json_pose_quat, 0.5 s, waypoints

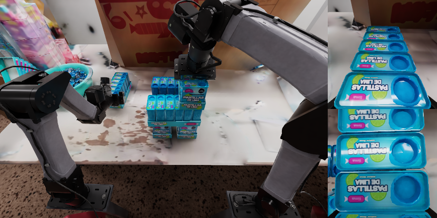R 338 -76 274, 50 -1 -87, -1 -100 0, 81. L 480 310 68, 95 -3 -31, -2 -100 1, 91. Camera -81 -3 564, 67 5 -74, 5 -100 -3
{"right": {"position": [0.338, -0.076, 0.274], "rotation": [0.004, 0.966, -0.006, 0.259], "gripper": 0.081}, "left": {"position": [0.480, 0.310, 0.068], "rotation": [0.012, 0.808, -0.006, 0.589], "gripper": 0.091}}

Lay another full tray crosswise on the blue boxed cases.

{"right": {"position": [0.332, -0.078, 0.258], "rotation": [0.016, 0.971, -0.010, 0.237], "gripper": 0.062}, "left": {"position": [0.481, 0.310, 0.057], "rotation": [0.013, 0.815, -0.012, 0.579], "gripper": 0.092}}
